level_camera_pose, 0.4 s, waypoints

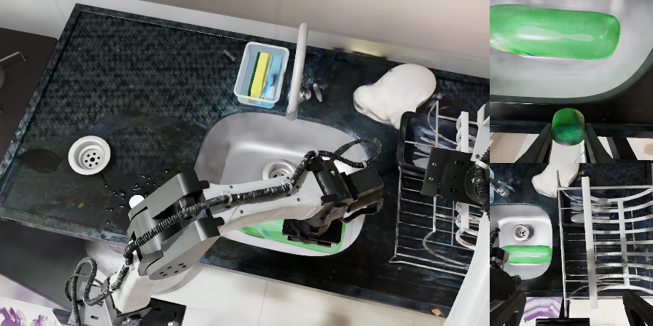R 327 713 300, 10 89 45, 97 0 -22, 94. L 120 956 283, 0 100 0, 98 0 -18, 31. Camera 1029, 0 91 41, 100 0 0
R582678325510589545597500478094 L530739321500600500598500482031

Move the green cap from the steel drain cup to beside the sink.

L549740311499600499599501486000
